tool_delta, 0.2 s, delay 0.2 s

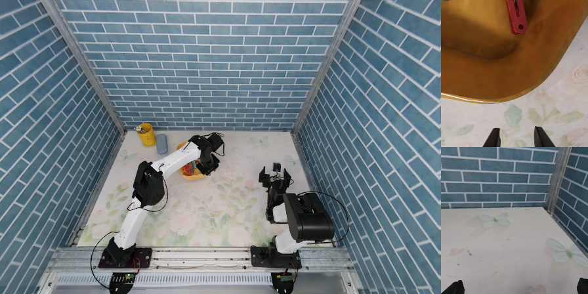R 275 751 485, 22 13 97, 97 -11 -20, 92. L -37 789 496, 16 98 9, 76 -18 62, 29. Camera 879, 1 77 64, 100 -1 0

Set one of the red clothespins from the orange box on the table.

L583488487490508479501
